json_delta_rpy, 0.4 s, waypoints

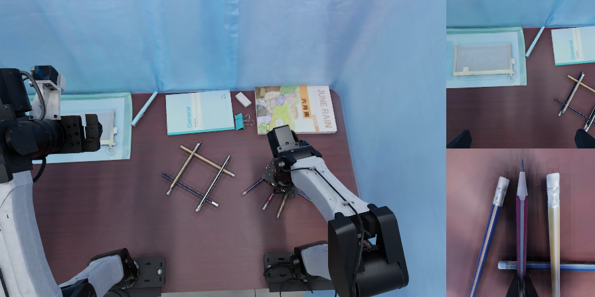R 225 -192 17, 6 -4 -100, -58 -81 0, 6. L 273 267 313, 50 -1 -87, -1 -100 1, 95. Camera 15 -13 867, 35 -2 -93, -4 -100 1

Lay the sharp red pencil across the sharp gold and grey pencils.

{"right": {"position": {"x": -0.8, "y": 0.0, "z": 30.3}, "rotation": {"roll": 0.0, "pitch": 0.3, "yaw": 0.4}, "grip": 0.00}, "left": {"position": {"x": -0.1, "y": 0.0, "z": 0.1}}}
